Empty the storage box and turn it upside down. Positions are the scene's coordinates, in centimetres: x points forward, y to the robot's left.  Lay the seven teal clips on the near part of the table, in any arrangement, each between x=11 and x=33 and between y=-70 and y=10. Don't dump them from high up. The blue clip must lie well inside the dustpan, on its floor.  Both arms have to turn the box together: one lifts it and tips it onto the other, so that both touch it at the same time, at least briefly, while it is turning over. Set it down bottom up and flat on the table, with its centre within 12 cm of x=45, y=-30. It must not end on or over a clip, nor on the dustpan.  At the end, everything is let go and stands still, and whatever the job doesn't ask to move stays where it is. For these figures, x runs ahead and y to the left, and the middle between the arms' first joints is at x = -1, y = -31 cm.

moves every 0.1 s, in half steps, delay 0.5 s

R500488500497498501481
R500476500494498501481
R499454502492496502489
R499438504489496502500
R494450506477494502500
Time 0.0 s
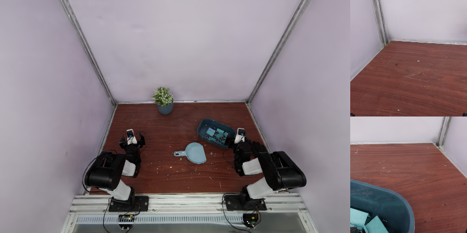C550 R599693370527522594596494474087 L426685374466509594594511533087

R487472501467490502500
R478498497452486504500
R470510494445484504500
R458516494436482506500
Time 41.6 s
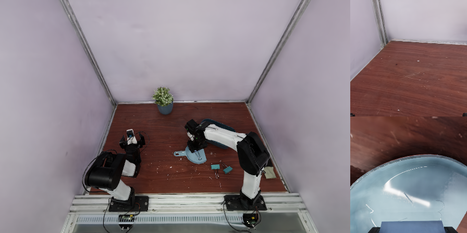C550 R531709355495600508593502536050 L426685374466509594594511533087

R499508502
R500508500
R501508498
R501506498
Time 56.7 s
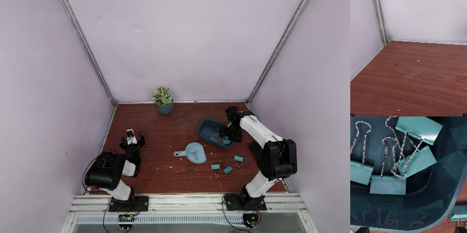C550 R580694364505600506592498461068 L426685374466509594594511533087

R472504488475518498500
R488504475479512496500
R500506464482508495500
R500504471486506496500
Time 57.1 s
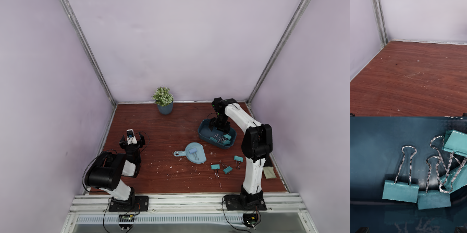C550 R568695378505600497587494450068 L426685374466509594594511533087

R499504480488504497500
R498504482489502498500
R498504484491502499500
R497506491494500498500
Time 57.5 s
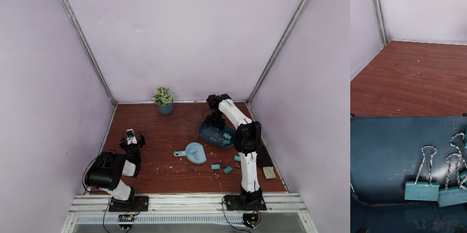C550 R564695379504599491583491446068 L426685374466509594594511533087

R498506496
R498504499
hold
R501498503
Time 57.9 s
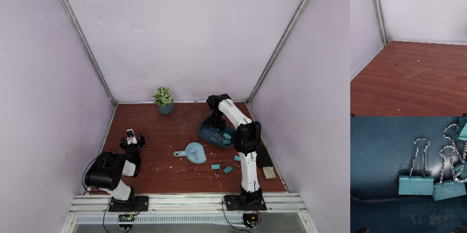C550 R564694376505599487583489445068 L426685374466509594594511533087

R502496504
R502498504
hold
hold
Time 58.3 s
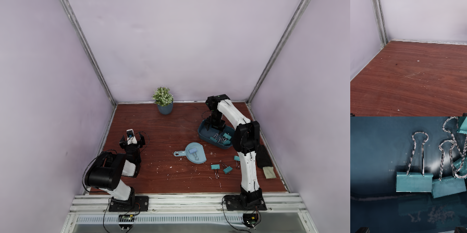C550 R564695376505599485583487445068 L426685374466509594594511533087

hold
R509514504508502498495
R518530509517506497495
R531550516529508493492
R537546532546512492492
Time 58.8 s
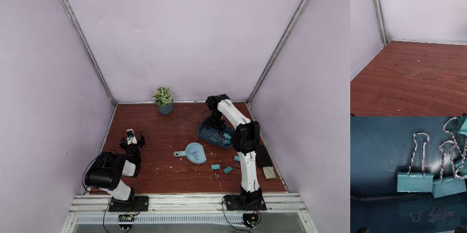C550 R564695376505599485583487445068 L426685374466509594594511533087

R537540549558512493492
R537538563562512493492
R526534565551510496492
R516532559540508498492
R508524546527504499492
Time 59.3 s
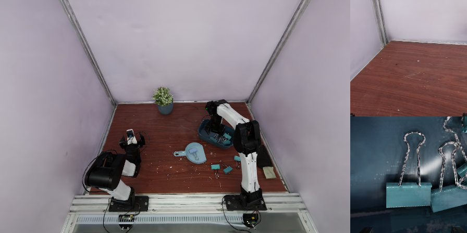C550 R567707371509599487581485443057 L426685374466509594594511533087

R506520528517504499492
R506508523513504499492
R508504517511504498493
R509506508507502497495
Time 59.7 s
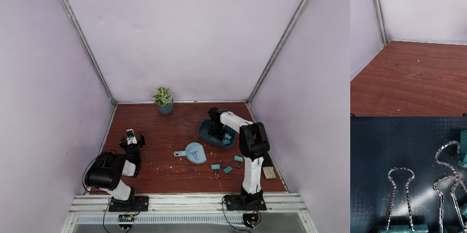C550 R571714376511599504579494439048 L426685374466509594594511533087

R510506507507502497500
R509504504505502496500
R509502504505502496500
R509504504
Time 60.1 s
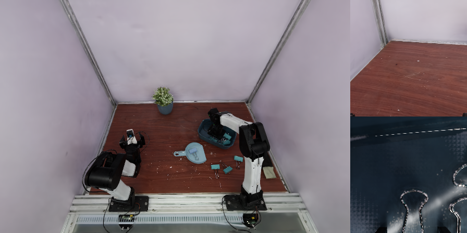C550 R570716378510599509578498438037 L426685374466509594594511533087

R509504504
R509502504
R509504501
R509502501
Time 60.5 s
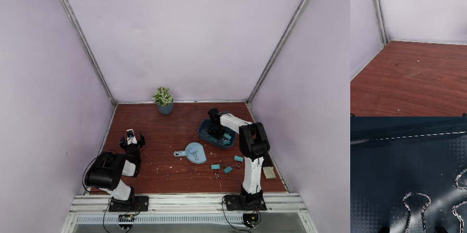C550 R570717379510599510578498438035 L426685374466509594594511533087

R507502500
R507504500
R507504500
R508504498501502498495
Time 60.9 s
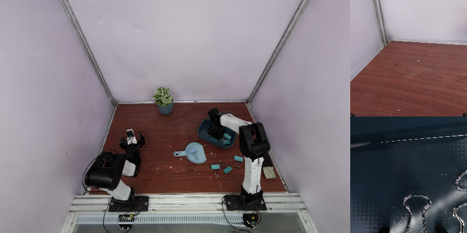C550 R571717379511599511578498438035 L426685374466509594594511533087

R508502498501502498495
R507502497499502497492
R509504494498502499492
R507502493497502498492
R507502493497502498492
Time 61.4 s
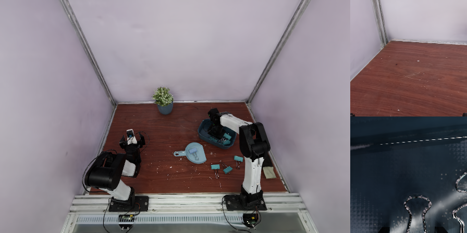C550 R571717379511599512578499438033 L426685374466509594594511533087

R506502492497500498492
R506502492496500499492
R503502492496500499492
R503502492496500499495
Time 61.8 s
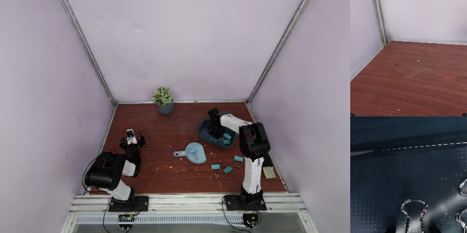C550 R571717380511599513578500438023 L426685374466509594594511533087

R503502492496500499495
R503502492496500499506
R503502492
R503480492
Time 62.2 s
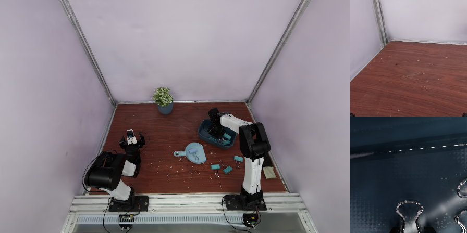C550 R571717380511598514578500437018 L426685374466509594594511533087

R503456492
R500416493
R492374502
R464354493509492504500
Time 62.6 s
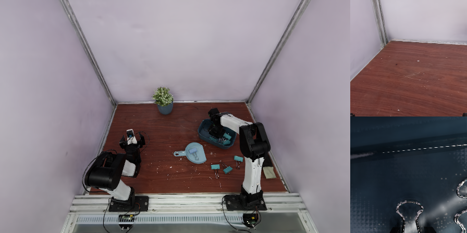C550 R571717380511598514578500437018 L426685374466509594594511533087

R443348469511486505500
R431370445509482504500
R420392440508480506500
R443426462508486506500
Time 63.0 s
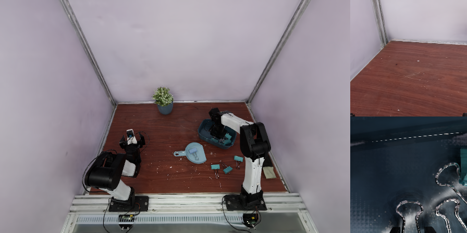C550 R573712377513599506577493437018 L426685374466509594594511533087

R466450487508494506500
R481464504510498507500
R484466513512500508500
R482466517514500507500
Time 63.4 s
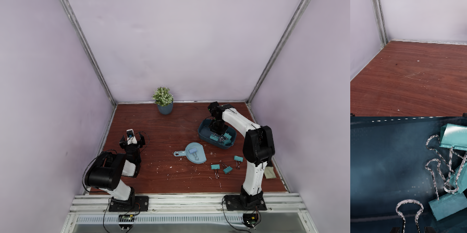C550 R566695371513599508582494443018 L426685374466509594594511533087

R482466517514500507500
R483468518514500507500
R487472516512500508500
R489482509508498506500
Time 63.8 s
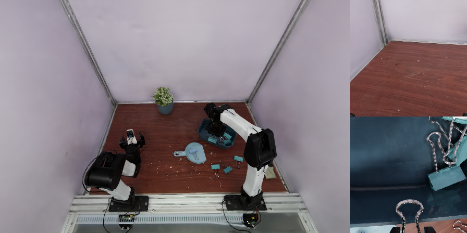C550 R563693367514599506583492445018 L426685374466509594594511533087

R492494504
R494504501
R493506500
R494506498
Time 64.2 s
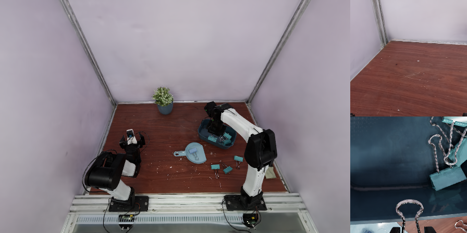C550 R563689368512599510583496444018 L426685374466509594594511533087

R496506499
R498506499
R501506498
R501506498
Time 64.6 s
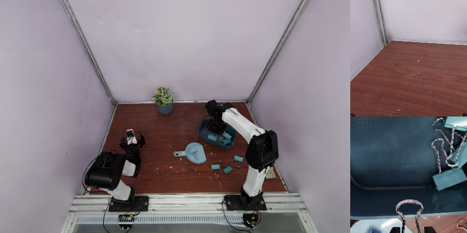C550 R562688369511599513583498444018 L426685374466509594594511533087

R501504498
R501504498
R501504498
R501504498
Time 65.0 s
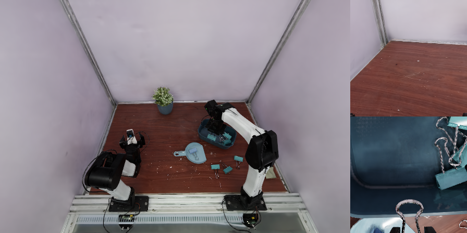C550 R562688369510599513583499444018 L426685374466509594594511533087

R501504498
R501504498
R501504498
R501504498
R481504475498492499500
R459504453498484499500
R428504421498472499500
R408490403502466501500
R402484398507466504500
R402488401506468506500
R407500402504472505500
R409508406504476505500
R407510405504476505500
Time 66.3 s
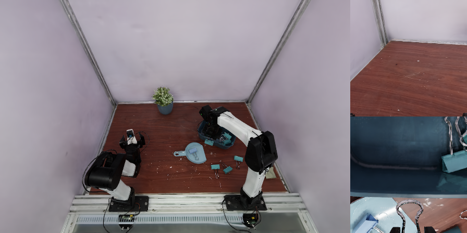C550 R552692358511599509590494457018 L426685374466509594594511533087

R407508405503478507500
R412518412503480507500
R418534417503482507500
R448570448501492503500
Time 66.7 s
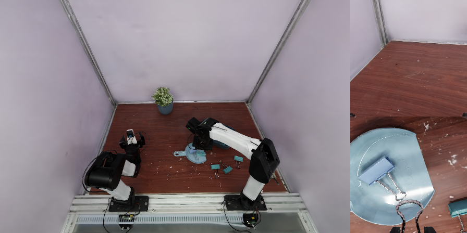C550 R535692342508599512598495479018 L426685374466509594594511533087

R473600475
R489608498
R492598509502506504500
R485574512504506508500
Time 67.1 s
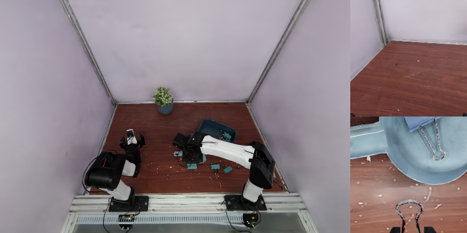C550 R520694326503599514600498496018 L426685374466509594594511533087

R484560513504504508500
R485538512504504508500
R491522511504504505500
R494510508
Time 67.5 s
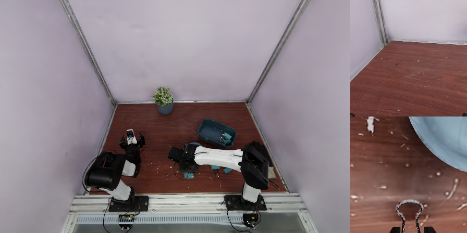C550 R519710321506599512600494499018 L426685374466509594594511533087

R498508506
R501508506
R504508505
R505508503
